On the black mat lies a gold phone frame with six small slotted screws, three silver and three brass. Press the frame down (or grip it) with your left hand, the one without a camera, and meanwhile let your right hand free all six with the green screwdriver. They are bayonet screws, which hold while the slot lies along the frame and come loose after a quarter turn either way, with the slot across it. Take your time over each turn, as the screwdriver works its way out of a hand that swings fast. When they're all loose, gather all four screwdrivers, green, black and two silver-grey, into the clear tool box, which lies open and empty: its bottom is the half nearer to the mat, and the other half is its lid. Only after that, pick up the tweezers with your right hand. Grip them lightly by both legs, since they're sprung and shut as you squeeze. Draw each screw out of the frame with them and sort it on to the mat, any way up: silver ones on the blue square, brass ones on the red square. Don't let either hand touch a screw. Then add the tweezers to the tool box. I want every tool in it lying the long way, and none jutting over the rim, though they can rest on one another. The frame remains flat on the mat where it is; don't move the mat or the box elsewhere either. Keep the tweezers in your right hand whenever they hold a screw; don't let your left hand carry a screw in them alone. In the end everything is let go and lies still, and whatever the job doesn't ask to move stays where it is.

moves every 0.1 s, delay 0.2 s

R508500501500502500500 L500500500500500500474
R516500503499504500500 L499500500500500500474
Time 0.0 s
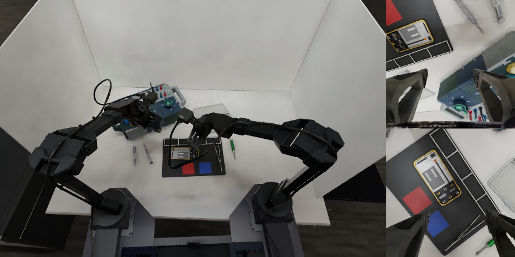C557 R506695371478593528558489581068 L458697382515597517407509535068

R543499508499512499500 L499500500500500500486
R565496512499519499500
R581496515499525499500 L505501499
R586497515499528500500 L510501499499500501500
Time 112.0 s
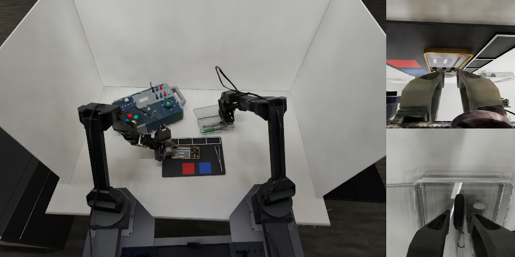C557 R544736418500600499518499402018 L483732375576564509489499599017

R497453495502494507500
R495464488504489513500
R494480479507486518500
R494489475511485521500
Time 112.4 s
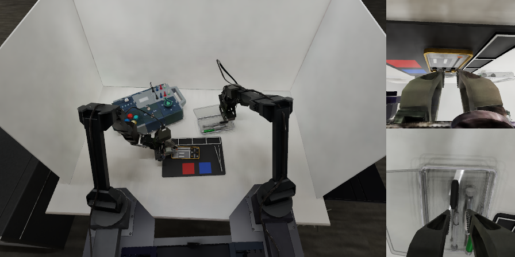C557 R543725416496600499523500403018 L483732375576564509489499599017

R492494472515485519500
R492495472517486515500
R492495472519487509500
R492496471520488505500
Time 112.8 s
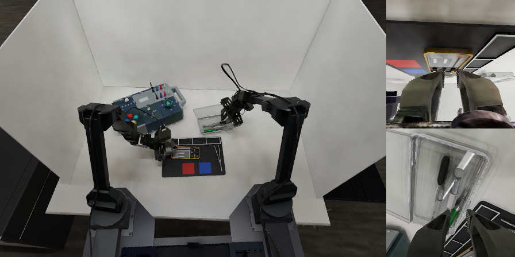C557 R541722407472596508542519411018 L483732375576564509489499599017

R493497471520488500500
R493498470520487496500
R491499469519485490500
R491500468518484487500
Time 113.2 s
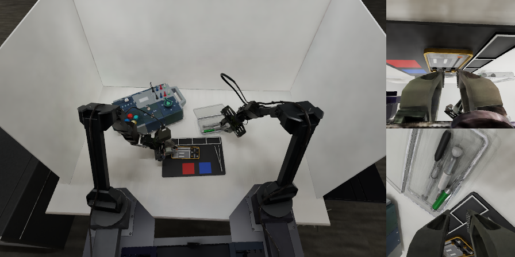C557 R539720397464590525556542429018 L483732375576564509489499599017

R492501467516481483500
R494502466514481480500
R494502466512478476500
R494502467511475474500
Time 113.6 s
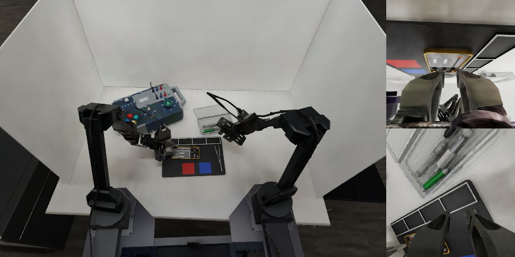C557 R537720387471588538578545455018 L483732375576564509489499599017

R495504466508474472500
R496506465505475471500
R498515470502481475500
R499524475500484479500
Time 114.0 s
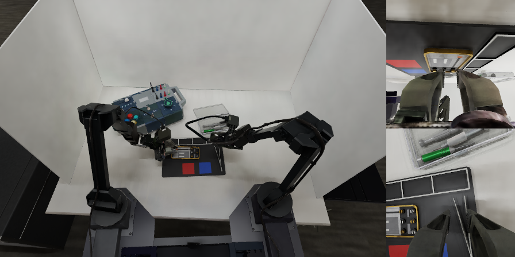C557 R534720376486588545598520492018 L483732375576564509489499599017

R502531484499490487500
R503534490498495494500
R503526494498497497500
R504519495498497497500
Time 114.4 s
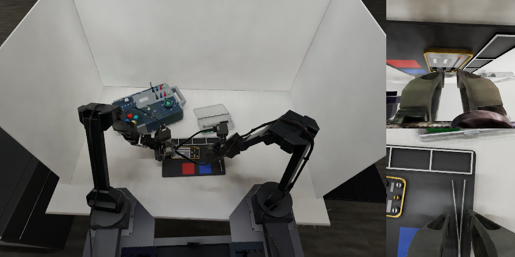C557 R533726370495588546600501507018 L483732375576564509489499599017

R504511496
R505507497
R505505497
R505505497
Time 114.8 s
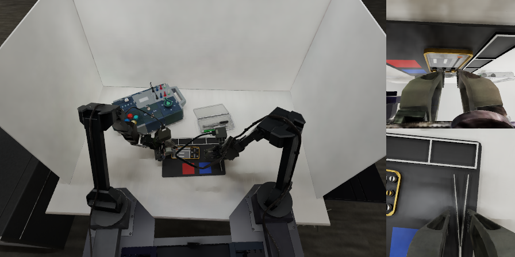C557 R533731369495589546599500510018 L483732375576564509489499599017

R505505497
R505505497
R504504497
R502502498
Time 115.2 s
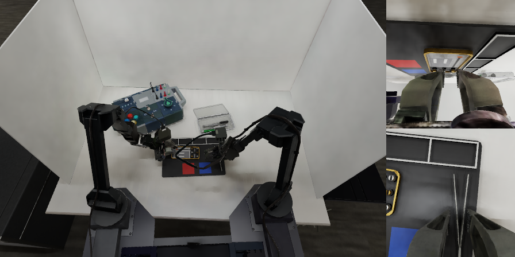C557 R533731369496589545599500510018 L483732375576564509489499599017

R502501498
hold
hold
hold
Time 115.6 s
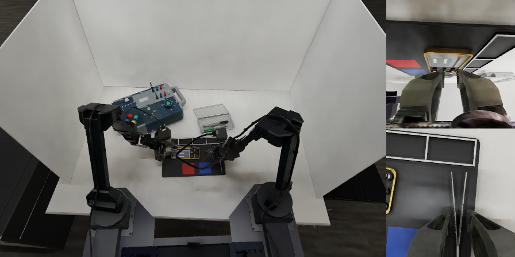C557 R534732369496589545600499510018 L483732375576564509489499599017

hold
R500503500500500500518
R500506500500500500518
R501505500500500500510
R500505501
R501507501
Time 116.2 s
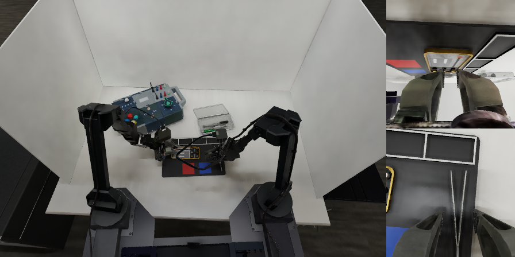C557 R534733368497589545600499510035 L483732375576564509489499599017

R500505501
R500505502
R500506502
R500505502
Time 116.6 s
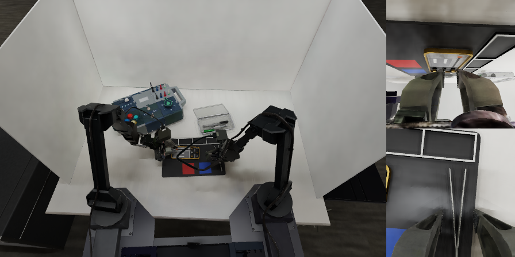C557 R534735368497590544600499510035 L483732375576564509489499599017

R499504502
R498504502
R498505502
R500500500
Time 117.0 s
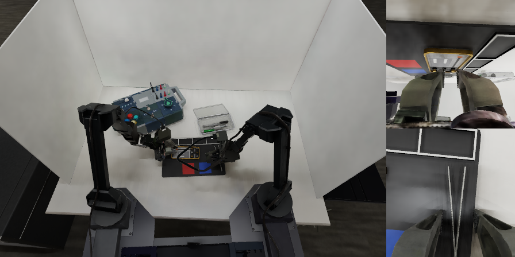C557 R535737368497589545600499510035 L483732375576564509489499599017

R500500500
R500500500
R499499500
R499498500
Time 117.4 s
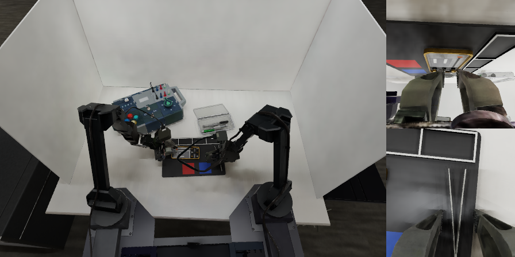C557 R535737369497589546599499510035 L483732375576564509489499599017

R499497501
R498497502
R498497502
R498498502501500501473
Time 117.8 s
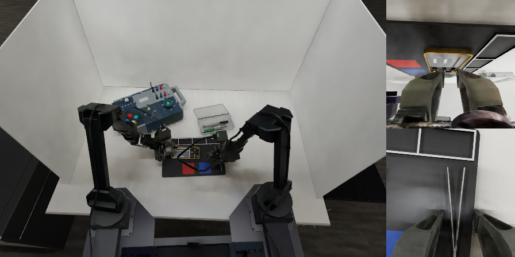C557 R535737368497590544600498510035 L483732375576564509489499599017

R497497503501500501473
R498498502501500501485
R498498502
R498498502
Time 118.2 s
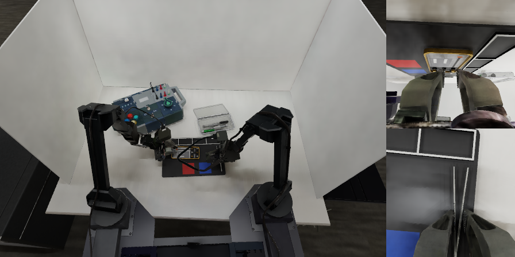C557 R535737368497590544600498510009 L483732375576564509489499599017

R499498501
R499498501
R499499501
hold
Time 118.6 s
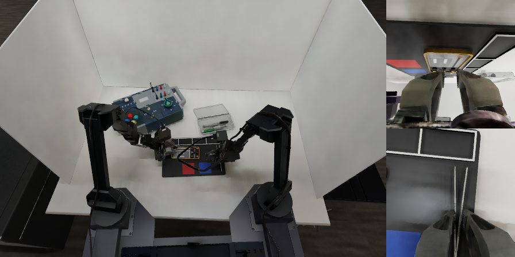C557 R535737369497589545599499510009 L483732375576564509489499599017

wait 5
R500497500
R500494500500500498500
R500484500501499497500
R499475499
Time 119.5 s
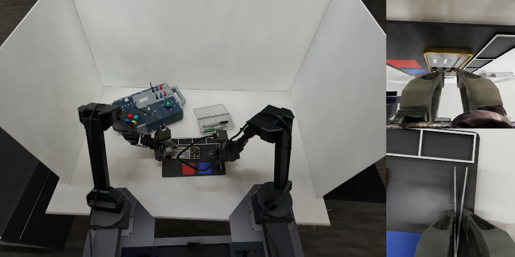C557 R535736369497589545600499509009 L483732375576564509489499599017

R497469499500498501500
R497467498499498502500
R494474499498488505500
R490482500498480507500
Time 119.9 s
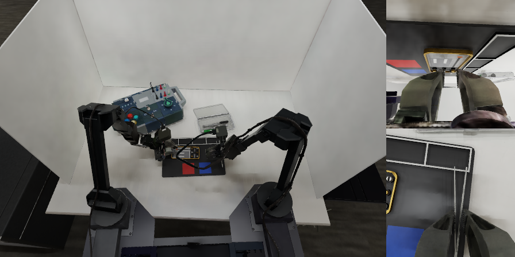C557 R535726370498588547599495514009 L483732375576564509489499599017

R488491502498472507500
R486497503497468505500
R486501502496464502500
R484501504496463500500
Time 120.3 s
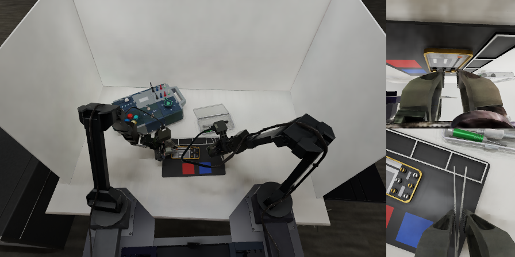C557 R531720370480589542592503539009 L483732375576564509489499599017

R484501505496460497500
R484502505496457494500
R487503505496455489500
R487502505496453486500
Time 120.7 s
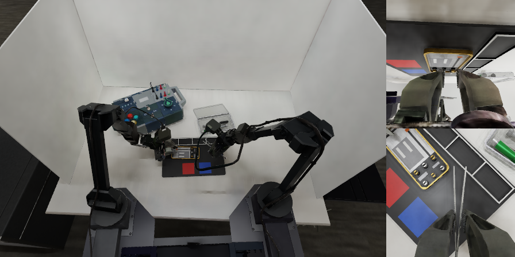C557 R526720371465590524565505576009 L483732375576564509489499599017

R490504505498459485500
R490506505499464485500
R492518504500478491500
R494530502499489496500
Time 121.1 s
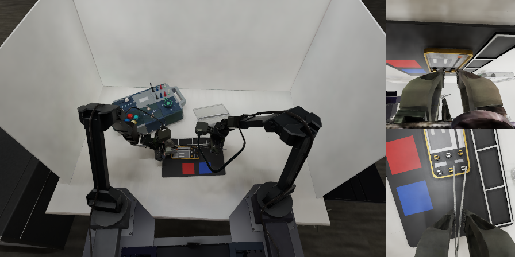C557 R522721372472596504519501598009 L483732375576564509489499599017

R496527502500496499500
R496519502
R497509502
R497504501
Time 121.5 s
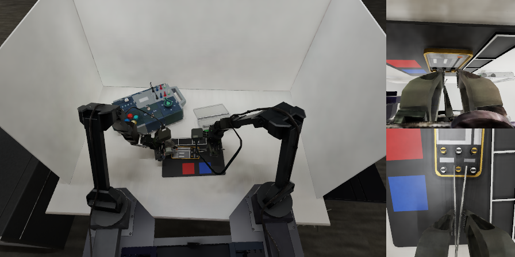C557 R521729373478598500505501600009 L483732375576564509489499599017

R497502501
R497502501
R497502500
R497500501
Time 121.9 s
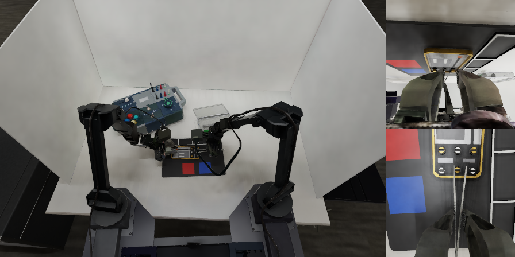C557 R521730373478598501505500600008 L483732375576564509489499599017

R498500501
hold
hold
hold
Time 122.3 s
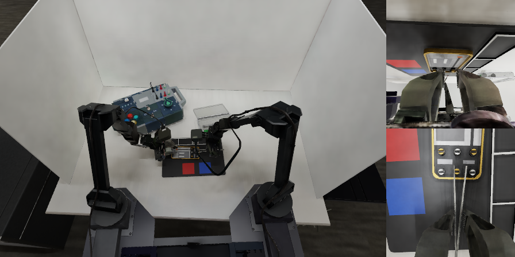C557 R521730373478597501504500600008 L483732375576564509489499599017

hold
L500503500
L499507500
L499511500
L500511501
L500511502
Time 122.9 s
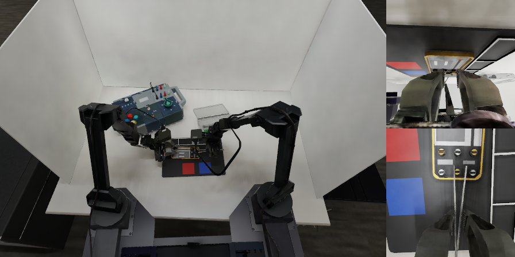C557 R521731373478597500504500600008 L483733375576564509490499599017

L500511502
L500509502
L499509501
L499509500
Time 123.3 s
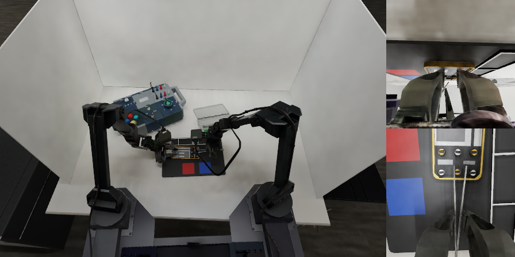C557 R521731373478597500504500600008 L483736375577564509489499599017

L498509500
L497508500
L497508500
L497508500
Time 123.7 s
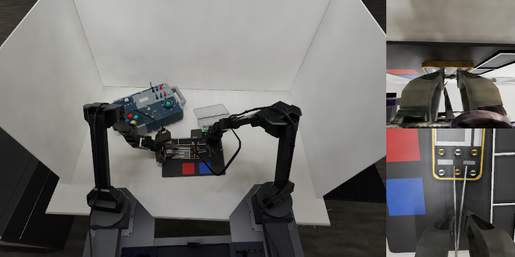C557 R521731373478597500504500600008 L484736375578562509489499599017

L497508500
L497509499
L497508500
L497509499
L497509499
L497509499
L497508500
R502500499499498499500 L497508500
R505501498498496499500 L497508500
R504503498499497500500 L496509499500500503500
R503504500 L496509499500500503500
R503505501 L496508499500500503500
R503506500 L496508499500500503500
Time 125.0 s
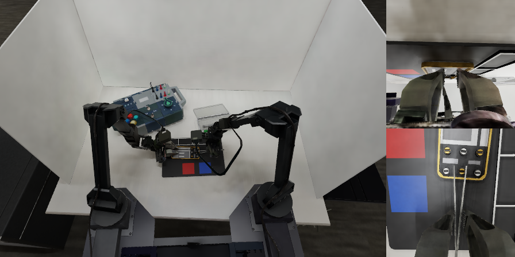C557 R521731372478598499500501600008 L484736375578562509489498599017

R503505499 L496508499500500503500
R503505500 L496508499500500503500
R504504500 L496508499500500503500
R504503500 L497508499
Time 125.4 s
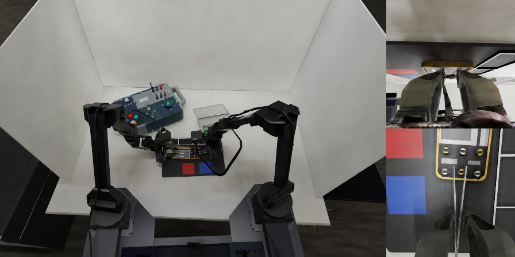C557 R521732372478597499500501600008 L484736375578562509489498599017

R503502499 L496508499500500503500
R503501500 L496508499500500503500
R503501499 L496508499499500503500
R503501499 L496508499499500503500
R502501499 L496508499500500503500
R502501498 L497508500500499503500
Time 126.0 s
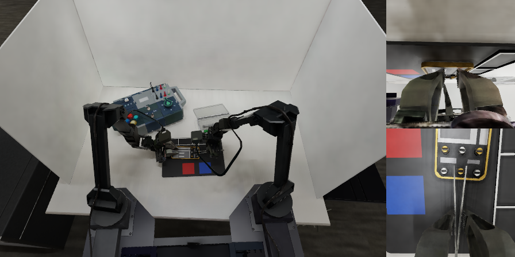C557 R521733373478597499500501600008 L484736375578562509489498599017

R501501498 L496508499500500503500
R501501498 L497508499499500503500
L497509498499500503500
L496509498499500503500
